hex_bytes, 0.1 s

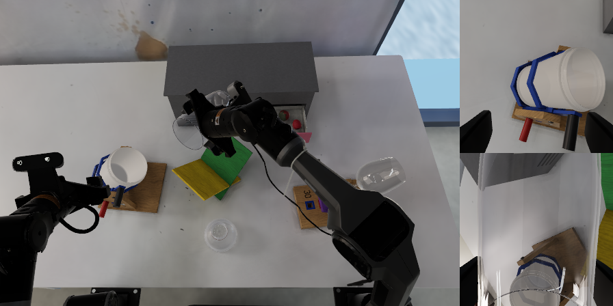R -100 622 378, -56 73 39, 48 67 -57, 84. L -338 598 229, -11 77 63, 99 4 13, 76. Camera 852, -4 90 44, 100 4 0

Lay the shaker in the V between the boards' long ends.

76B8918097667738F244E8008008008008008003DF
